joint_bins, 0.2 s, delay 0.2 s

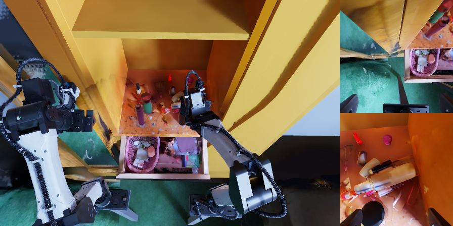R joints 23 80 56 -17 23 18, 388 -133 187, 79 -8 -61, -9 -100 1, 75. L joints 22 63 92 -91 10 18, 192 278 319, 50 0 -87, 2 -100 1, 94. Camera -127 -37 895, 54 2 -84, 5 -100 2

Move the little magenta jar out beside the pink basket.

123 147 141 133 124 125 202 128 128 128 128 128 128 255
